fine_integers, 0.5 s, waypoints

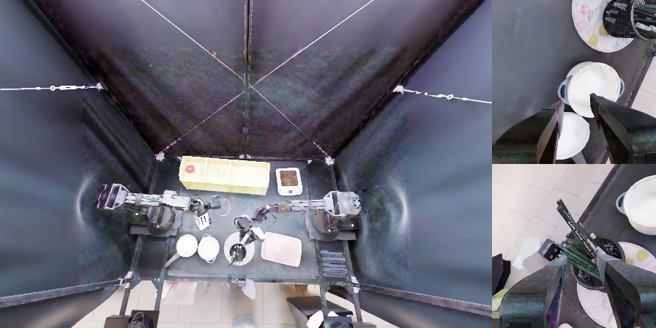R -139 3 225, -65 54 -54, 75 56 -35, 23. L -46 175 219, -17 -31 -93, -87 -41 29, 23. Camera -216 3 1248, 44 -1 -90, 2 -100 2
-13852,297,22482,-11322,-18156,-1529,2337,-4583,17531,21931,23685,-14519,252,2281

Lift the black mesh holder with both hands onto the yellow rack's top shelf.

-14795,-926,22895,-17978,-14974,-1177,2412,-12900,10617,21830,25705,-6643,-656,2354
